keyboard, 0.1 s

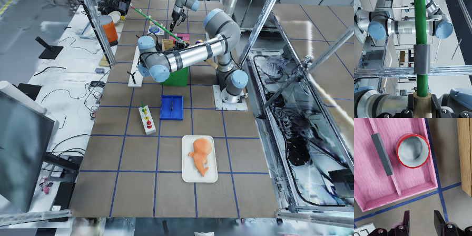R -25 879 1448, -28 96 -8, -26 -15 -95, 32. L 75 586 804, 75 1 66, 2 -100 0, 24. Camera 1014, 3 87 48, 100 -3 0

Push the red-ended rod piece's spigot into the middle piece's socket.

R> d13 f5 w3 i1 q2 l2 L> x24
